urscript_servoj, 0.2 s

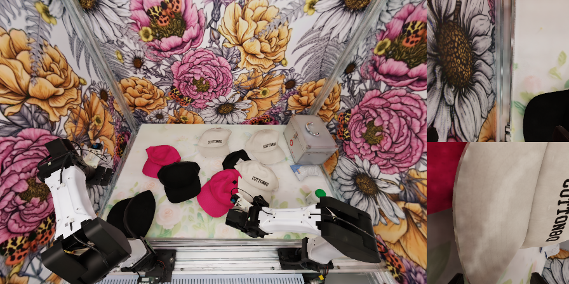R joints 68 94 42 -44 53 15, 207 -150 50, 72 -35 -60, 47 -38 80, 55. L joints 40 80 77 -58 0 43, 258 522 214, 37 31 -88, 1 -94 -33, 92. Camera -60 58 795, 64 -1 -76, -1 -100 0
servoj([1.1932, 1.6483, 0.7383, -0.7611, 0.9303, 0.2576]) # right
rq_move(105) # right
servoj([0.7015, 1.3929, 1.3447, -1.0179, -0.0031, 0.7574]) # left
rq_move(2) # left

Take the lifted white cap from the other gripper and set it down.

servoj([1.1109, 1.6565, 0.6955, -0.5463, 0.9363, 0.0675]) # right
rq_move(103) # right
rq_move(0) # left
